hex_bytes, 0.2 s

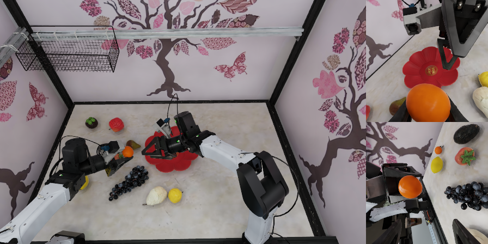R -127 690 416, -92 35 -15, 28 89 35, 69. L -208 689 417, 77 33 54, 48 25 -84, 37. Camera 889, 0 77 64, 100 0 0

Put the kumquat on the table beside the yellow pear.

8057FF8057FE8087FB40C81D82C8187F0800820D16
